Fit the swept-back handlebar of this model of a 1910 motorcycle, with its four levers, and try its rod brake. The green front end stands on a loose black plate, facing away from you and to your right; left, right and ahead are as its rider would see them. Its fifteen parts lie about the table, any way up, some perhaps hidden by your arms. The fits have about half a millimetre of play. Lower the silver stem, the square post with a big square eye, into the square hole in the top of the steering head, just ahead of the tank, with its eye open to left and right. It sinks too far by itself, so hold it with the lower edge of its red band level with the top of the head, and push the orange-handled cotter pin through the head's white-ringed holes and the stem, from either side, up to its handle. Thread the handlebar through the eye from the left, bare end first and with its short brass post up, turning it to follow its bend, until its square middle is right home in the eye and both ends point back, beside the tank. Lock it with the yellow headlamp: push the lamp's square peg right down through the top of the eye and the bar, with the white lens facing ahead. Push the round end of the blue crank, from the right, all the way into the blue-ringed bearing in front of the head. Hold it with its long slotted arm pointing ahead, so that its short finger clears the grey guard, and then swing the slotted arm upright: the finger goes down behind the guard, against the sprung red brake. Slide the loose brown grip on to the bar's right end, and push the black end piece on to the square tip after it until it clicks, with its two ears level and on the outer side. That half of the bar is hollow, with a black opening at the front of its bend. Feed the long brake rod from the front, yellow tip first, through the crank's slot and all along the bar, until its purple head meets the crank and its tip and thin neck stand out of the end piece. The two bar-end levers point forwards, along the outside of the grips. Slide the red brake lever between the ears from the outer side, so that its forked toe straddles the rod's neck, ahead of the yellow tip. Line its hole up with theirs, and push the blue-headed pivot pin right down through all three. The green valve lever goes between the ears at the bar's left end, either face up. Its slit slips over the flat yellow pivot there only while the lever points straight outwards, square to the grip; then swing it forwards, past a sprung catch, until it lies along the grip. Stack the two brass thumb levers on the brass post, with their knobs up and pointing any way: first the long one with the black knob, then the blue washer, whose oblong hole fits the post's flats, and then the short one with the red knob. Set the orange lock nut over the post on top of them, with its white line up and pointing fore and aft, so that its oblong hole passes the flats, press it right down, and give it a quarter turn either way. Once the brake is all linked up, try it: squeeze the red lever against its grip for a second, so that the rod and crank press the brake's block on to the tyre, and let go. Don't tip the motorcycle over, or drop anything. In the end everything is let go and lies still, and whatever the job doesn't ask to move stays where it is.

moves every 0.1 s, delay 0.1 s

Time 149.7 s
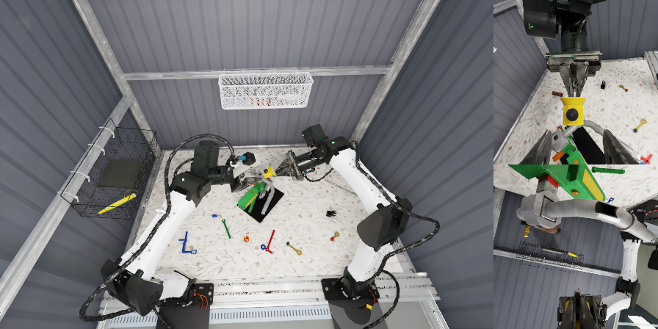C551 R522653361412546487524520405006 L508638350589532531523526406049

R496480489503498508496
R498481491504498507496
R500482492504499507496
R500481493504499506496
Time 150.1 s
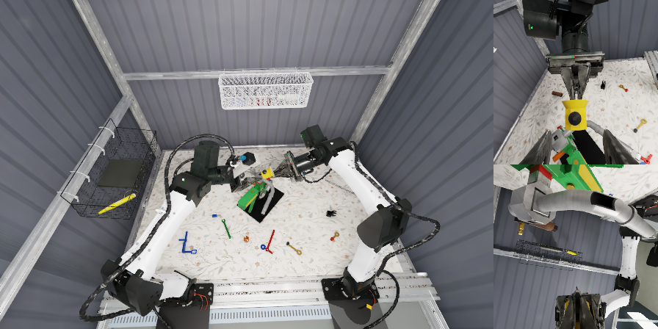C551 R521652360411544486524519405006 L508638350589532531523526406049

R500482493504498506496
R500481493504498506496
R500483494504499506496
R500488496503499504496
